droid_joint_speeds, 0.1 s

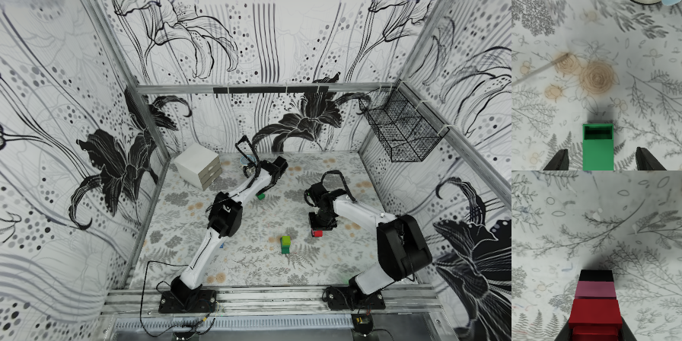R joints 22 92 57 -55 1 22, 249 -212 61, 1 -1 -100, -1 -100 1, 31. L joints -38 146 138 -72 -23 -72, 460 34 72, 38 23 -90, 58 -81 3, 49. Camera -119 54 906, 64 0 -77, -2 -100 -1

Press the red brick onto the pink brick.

[-0.02, -0.02, 0.01, -0.02, 0.00, -0.02, 1.00, 0.00, 0.01, 0.04, -0.04, 0.00, -0.01, 0.47]
